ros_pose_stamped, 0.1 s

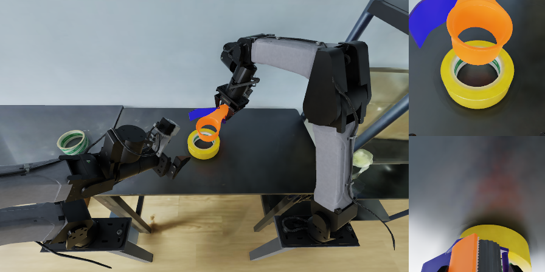R 372 -77 92, -5 28 -96, -73 -67 -15, 45. L 208 81 100, 61 -62 -49, -71 -70 -1, 91. Camera -99 10 551, 62 -3 -78, -2 -100 2
right_pose: {position: {x: 0.3720, y: -0.0773, z: 0.0918}, orientation: {x: -0.909, y: 0.391, z: 0.079, w: 0.119}}
right_gripper: {position: 0.0449}
left_pose: {position: {x: 0.2081, y: 0.0811, z: 0.0998}, orientation: {x: 0.796, y: -0.337, z: 0.465, w: 0.191}}
left_gripper: {position: 0.0913}

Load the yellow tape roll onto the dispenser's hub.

right_pose: {position: {x: 0.3748, y: -0.0769, z: 0.0820}, orientation: {x: -0.910, y: 0.390, z: 0.079, w: 0.113}}
right_gripper: {position: 0.0000}
left_pose: {position: {x: 0.2097, y: 0.0787, z: 0.1102}, orientation: {x: 0.787, y: -0.335, z: 0.480, w: 0.195}}
left_gripper: {position: 0.0920}
